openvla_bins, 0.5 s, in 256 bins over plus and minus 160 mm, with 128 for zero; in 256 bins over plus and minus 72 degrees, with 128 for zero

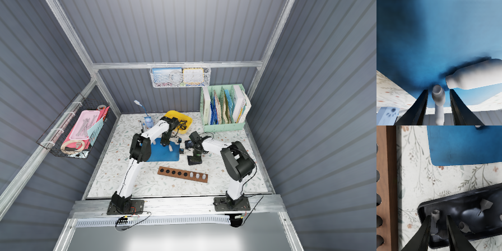R 29 231 928, -29 59 76, 8 -77 63, 27. L -181 135 1021, -28 61 74, -8 75 -65, 41. Camera 892, -1 -63 -77

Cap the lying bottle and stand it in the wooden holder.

128 129 128 128 128 128 76 128 129 128 128 128 128 113
